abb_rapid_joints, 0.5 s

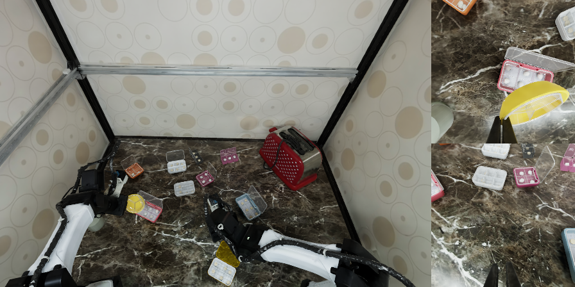R joints 58 83 47 -10 23 21, 247 -8 126, 65 36 -67, 49 -87 0, 10. L joints 12 72 52 -46 12 19, 288 336 134, 44 -11 -89, -16 -99 4, 3. Camera -89 -8 900, 67 0 -74, 2 -100 1
T_ROB_R: MoveAbsJ [57.7,83.0,47.1,-9.7,23.0,20.9], vmax, fine, tool0;
T_ROB_R: g_MoveTo 10.5;
T_ROB_L: MoveAbsJ [12.3,71.6,51.8,-45.6,11.7,19.2], vmax, fine, tool0;
T_ROB_L: g_MoveTo 3.1;

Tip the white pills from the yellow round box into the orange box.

T_ROB_R: MoveAbsJ [63.6,78.1,43.0,-12.9,27.1,26.3], vmax, fine, tool0;
T_ROB_L: MoveAbsJ [-0.7,74.8,51.3,-60.3,10.3,8.6], vmax, fine, tool0;
T_ROB_L: g_MoveTo 0.0;
